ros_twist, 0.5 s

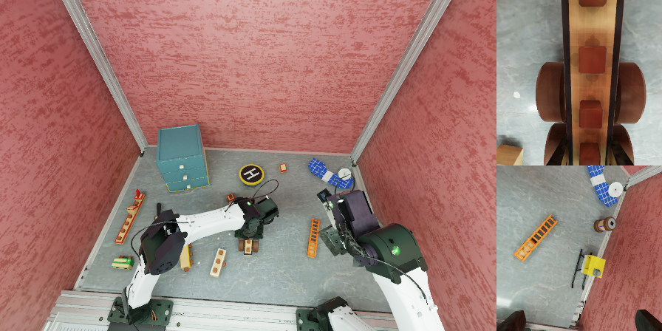R 195 -301 327, 57 -24 -79, 39 -77 51, 89. L 264 -37 61, 17 0 -99, 0 -100 0, 31. Camera -78 -48 896, 63 3 -77, 6 -100 1

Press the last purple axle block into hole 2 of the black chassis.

right_twist: {linear: {x: 0.071, y: -0.093, z: -0.040}, angular: {x: -0.10, y: 0.39, z: -0.07}}
right_gripper: {position: 0.089}
left_twist: {linear: {x: 0.001, y: -0.004, z: -0.002}, angular: {x: -0.01, y: -0.01, z: -0.01}}
left_gripper: {position: 0.000}
